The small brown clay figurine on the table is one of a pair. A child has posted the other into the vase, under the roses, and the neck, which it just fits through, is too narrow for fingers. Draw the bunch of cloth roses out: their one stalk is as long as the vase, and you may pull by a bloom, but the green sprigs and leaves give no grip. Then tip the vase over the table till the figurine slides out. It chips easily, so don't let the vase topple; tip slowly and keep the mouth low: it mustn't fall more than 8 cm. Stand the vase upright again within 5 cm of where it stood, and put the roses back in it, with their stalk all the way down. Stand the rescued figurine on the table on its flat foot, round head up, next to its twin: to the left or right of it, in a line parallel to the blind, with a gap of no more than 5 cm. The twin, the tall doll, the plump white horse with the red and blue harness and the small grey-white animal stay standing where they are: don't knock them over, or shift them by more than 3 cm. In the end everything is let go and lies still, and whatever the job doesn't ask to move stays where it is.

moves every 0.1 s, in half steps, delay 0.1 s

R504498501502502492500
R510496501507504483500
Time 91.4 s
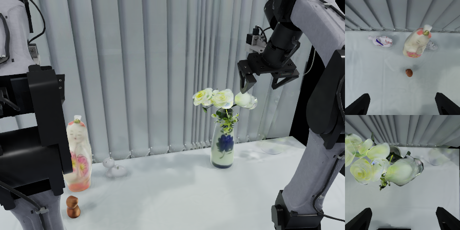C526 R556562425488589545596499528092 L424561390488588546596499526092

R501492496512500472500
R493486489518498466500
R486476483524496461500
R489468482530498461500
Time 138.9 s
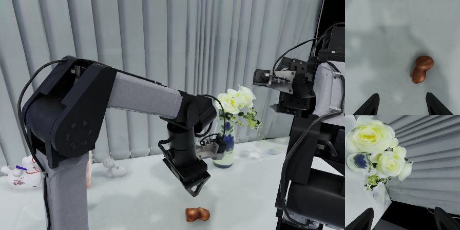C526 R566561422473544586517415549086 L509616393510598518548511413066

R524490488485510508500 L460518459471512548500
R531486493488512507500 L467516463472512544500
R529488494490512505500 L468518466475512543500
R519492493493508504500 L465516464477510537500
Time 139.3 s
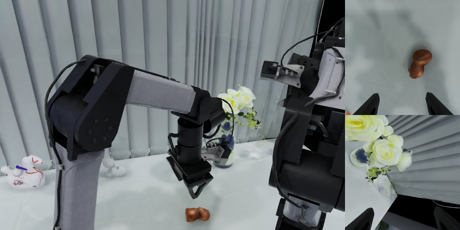C526 R571560422477549584525420554086 L509616391499599510544509411066

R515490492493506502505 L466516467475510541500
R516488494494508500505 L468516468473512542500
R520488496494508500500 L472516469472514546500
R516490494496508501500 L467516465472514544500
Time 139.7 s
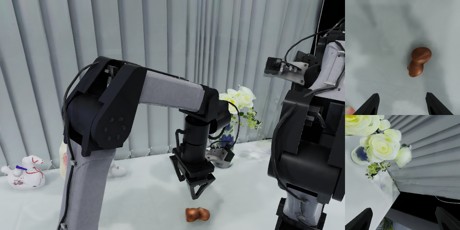C526 R574560422479553582528423557091 L510617392491599504540507409066

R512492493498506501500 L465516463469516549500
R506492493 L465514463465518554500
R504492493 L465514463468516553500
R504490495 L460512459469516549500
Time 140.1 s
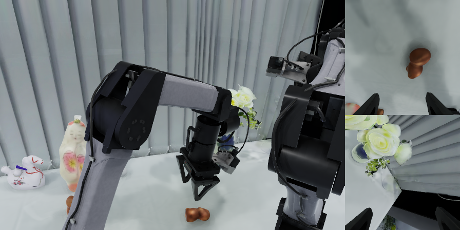C526 R575561422479554582530424558091 L512620392480598497535504406066

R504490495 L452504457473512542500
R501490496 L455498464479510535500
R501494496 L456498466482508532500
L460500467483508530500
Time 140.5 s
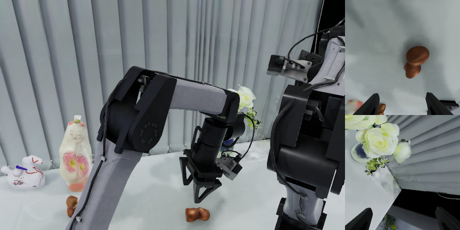C526 R576560422480554582530424557091 L511620391474596493533502406066

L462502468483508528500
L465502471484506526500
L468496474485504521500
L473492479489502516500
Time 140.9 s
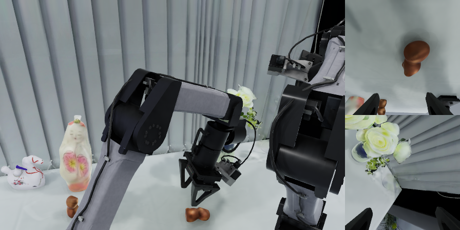C526 R576560422481554582531424558091 L509621389467594491530501405066

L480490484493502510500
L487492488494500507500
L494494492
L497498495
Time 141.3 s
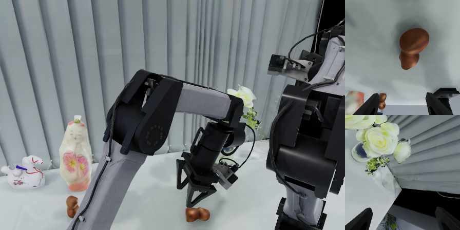C526 R576560422481554582531424558091 L506620387461591488529500404066

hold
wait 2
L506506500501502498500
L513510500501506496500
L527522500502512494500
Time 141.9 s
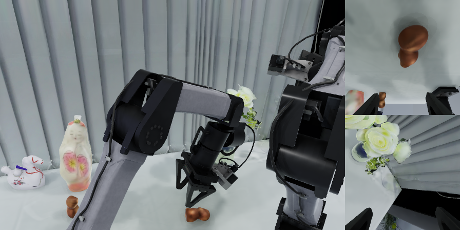C526 R576560422481554582531424558091 L506620387461591487529499404066

L539534501502518492500
L547546504503522490500
L548554508503522488500
L536544511505516489500
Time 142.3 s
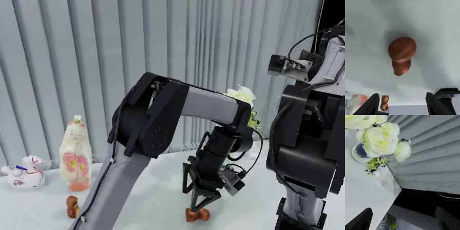C526 R576560422481554582531424558091 L511623385461592490519498402066

L524544511505510491500
L516546511504506493500
L512548508504504495500
L512542508504502495500
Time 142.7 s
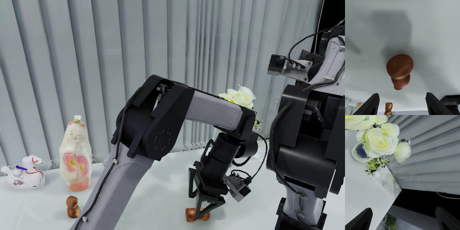C526 R576559422480554582531424558091 L514627386463593493515498401066

L510538507504502495500
L508534509504502495500
L507536506
L507536506
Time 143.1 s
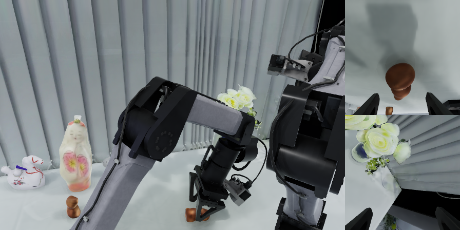C526 R576559422480554582531424558091 L514630386464593493514498401066

L505534506
L505532506
L505526506
L505524506
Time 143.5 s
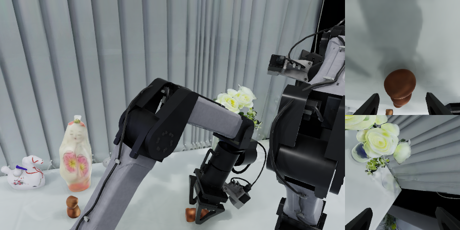C526 R576559422480554582531424558091 L514632386464593493514498401066

L505522506
L503520505
L505520506
L503520505
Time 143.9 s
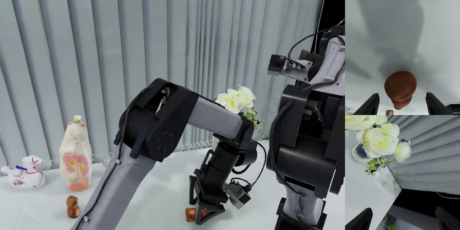C526 R576559422480554582531424558091 L514633386464593493514498401066

L503516503
L503510503
L503504503
hold
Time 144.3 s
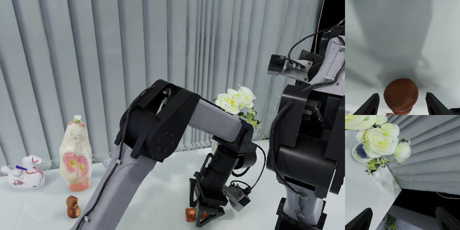C526 R576559422480554582531424558091 L514635386465593494514499401066

hold
hold
hold
L498500499499500502494
L498500499499500502494
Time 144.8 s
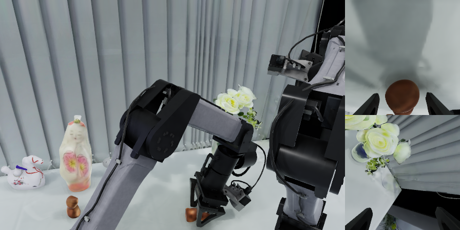C526 R576559422480554582531424558091 L515635387465594495514499401065

L498500499499500502488
L498498499500500500488
L498496499500500500488
L498496499500500500488
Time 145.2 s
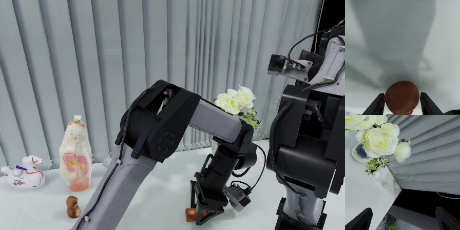C526 R576559422480554582531424558091 L515635386465594494514499401049

L498496499500500500488
L498496499500500500488
L498496499500500500488
L498496499500500500488
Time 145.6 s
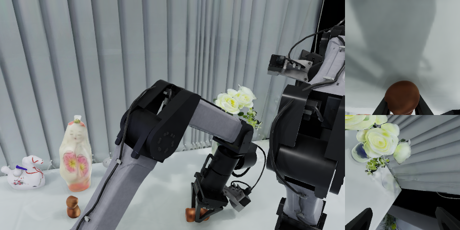C526 R576559422480554582531424558091 L515635386465594494514499401028

L498496499500500500488
L498496499500500500488
L498496499500500500494
L498498499500500500494
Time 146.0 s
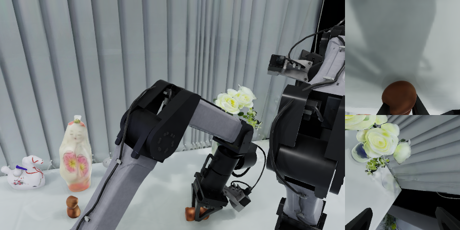C526 R576559422480554582531424558091 L515635386465594494514499401025

L498490499502498501494
L496482501502496499504
L487464502507492498500
L480446503511488497500
L472436504521480494500
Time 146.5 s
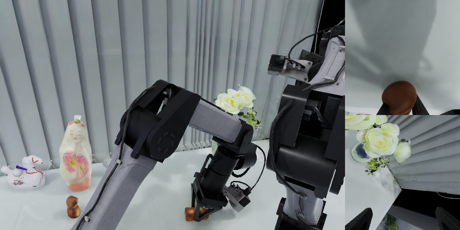C526 R576559422480554582531424558091 L514635386465593494514499401025

L466428509531472488500
L461432513539464487500
L464442523547458483500
L470452531550456479500
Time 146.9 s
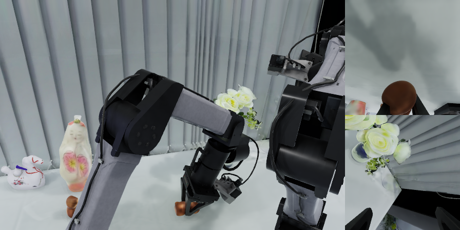C526 R576559422480554582531424558091 L506626384466594502525511404025

L473458534552454480500
L474464538554454479500
L473468540555454477500
L473474540557452475500
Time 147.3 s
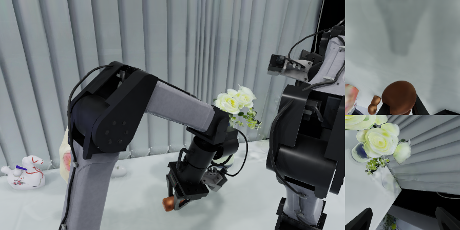C526 R576559422480554582531424558091 L499623384468594512540525412025

L473476542557452475500
L476478545560452474500
L476478547560454474500
L476478547560454474500
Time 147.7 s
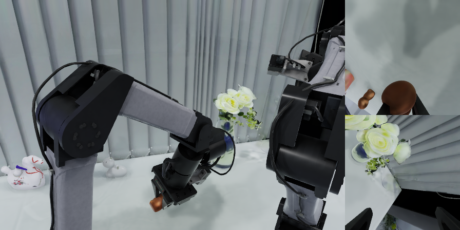C526 R576559422480554582531424558091 L491622384468592525557539428025

L475474549562454475500
L475474549562452473500
L473472548562452473500
L471472548564452473500
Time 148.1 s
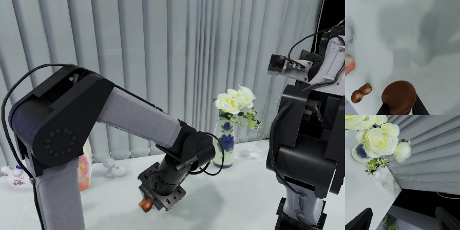C526 R576559422480554582531424558091 L483623386466586539572550451025

L471470548564454473500
L471470548564454473500
L471468548564454473500
L469466547567452472500
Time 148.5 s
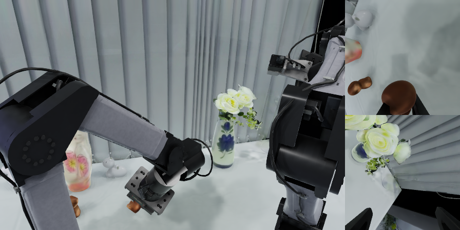C526 R576559422480554582531424558091 L477623387462580547580554473025

L467466547567452472500
L466464544569452472500
L466464544568454474500
L466462544568454474500
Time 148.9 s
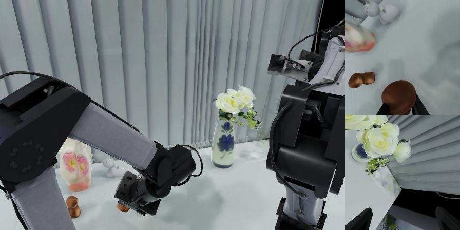C526 R576559422480554582531424558091 L469623388456571556585553500025

L464462544568454474500
L465460542570454475500
L463462539570454475500
L461466539570454475500
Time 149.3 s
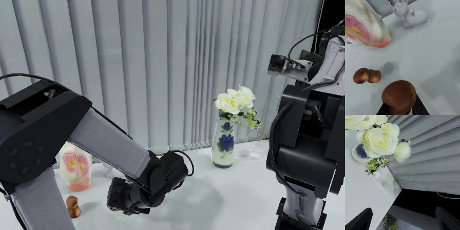C526 R576559422480554582531424558091 L462623390448561560585546526025

L458472536570454475500
L459484534567456478500
L464492531564460481500
L474492530555466483500
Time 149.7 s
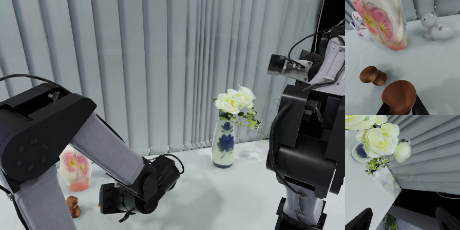C526 R576559422480554582531424558091 L454624391439549561579531554025

L481488530553470484500
L483484530549474483500
L484486526544476486500
L483488522541478489500
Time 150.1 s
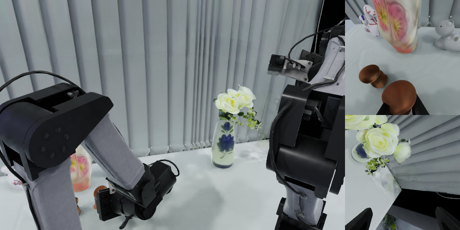C526 R576559422480554582531424558091 L451626392434544561573520565025

L487488521538482491500
L485488521536482492500
L484488520536482492500
L488486519533484493500
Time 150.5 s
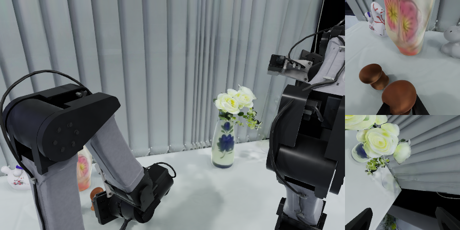C526 R576559422480554582531424558091 L449627393431541560570514570025

L492484519529488494500
L497482518525490495500
L497480516523492494500
L498482514522492496500
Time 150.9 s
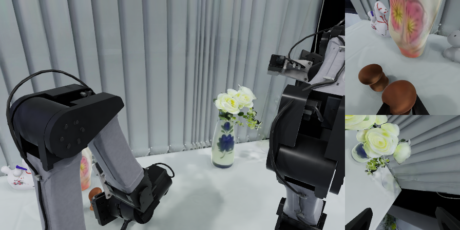C526 R576559422480554582531424558091 L448627393430540559568510573025

L497482516520492496500
L498484514518494497500
L501488511513496498500
L504492507509498498500
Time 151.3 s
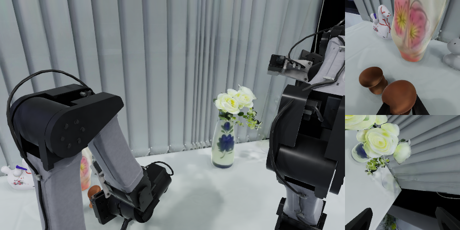C526 R576559422480554582531424558091 L447626394429537560566504575026

L503496505
L503498503
L503498503
L503500503
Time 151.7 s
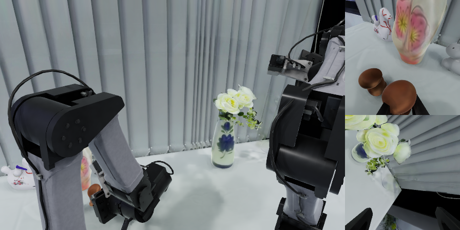C526 R576559422480554582531424558091 L447625395428535560565502576026

L503500503
L503500503
L503500503
hold
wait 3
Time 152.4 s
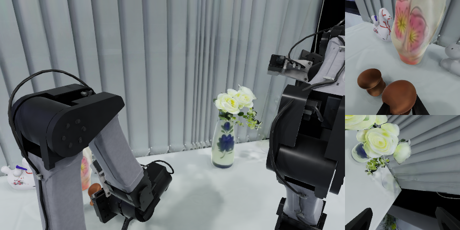C526 R576559422480554582531424558091 L447625395428535560565501576026

hold
L502510499
L503520497
L505526497
L503528497
L503524497
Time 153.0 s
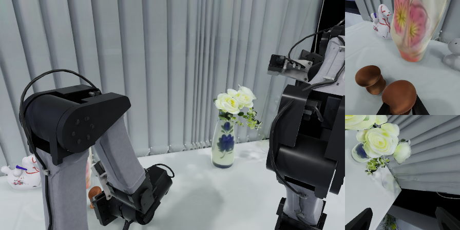C526 R576559422480554582531424558091 L447628395428535559565504576026

L505520497
L504514495
L504512495
L502510494
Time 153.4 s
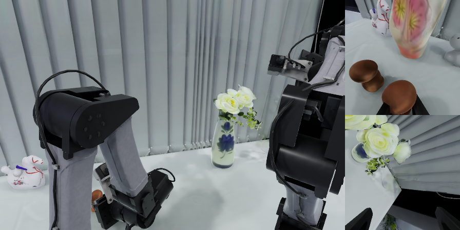C526 R576559422480554582531424558091 L448631395428535560564503576026

L500510494
L500510492499502498531
L500512492499502498531
L498512491496502499518
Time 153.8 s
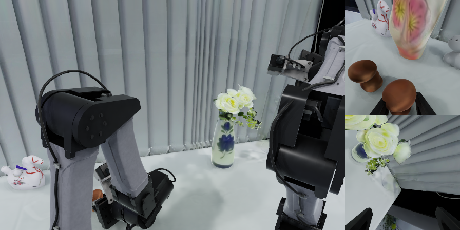C526 R576559422480554582531424558091 L448631396428534560564501577046

L499512489
L499510489
L499510489
L502504488
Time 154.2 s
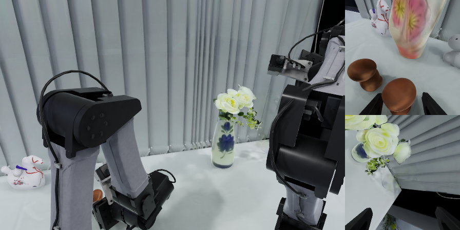C526 R576559422480554582531424558091 L448631395428534560565501576055

L506500487
L518490480
L524482474
L531462472
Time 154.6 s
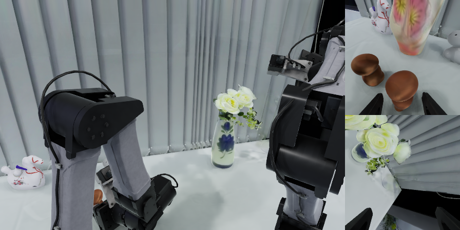C526 R576559422480554582531424558091 L450632393429535561566502575055

L532446470
L525428464
L521416458499494502500
L508424461497492503500
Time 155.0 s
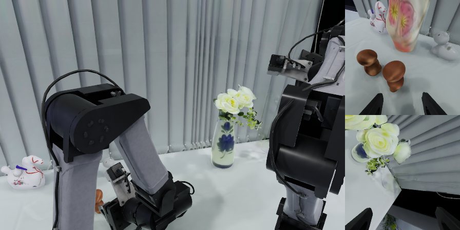C526 R576559422480554582531424558091 L458626390431535563567499574055

L498436466494492505500
L489456474492492506500
L489468482493494504500
L491476487495496503500
